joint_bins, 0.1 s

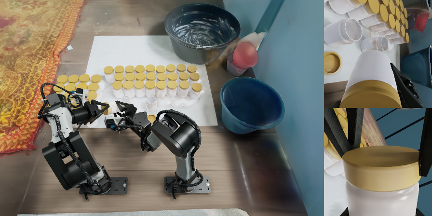R joints 45 103 28 74 -1 -61, 310 138 154, 69 72 -1, 35 -33 88, 54. L joints 33 76 53 -53 62 7, 283 185 182, 56 -69 -46, -2 -56 83, 54. Camera -182 -46 891, 55 -3 -83, -1 -100 3

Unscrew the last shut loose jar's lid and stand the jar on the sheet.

127 127 128 125 127 128 36 129 128 128 128 129 107 37
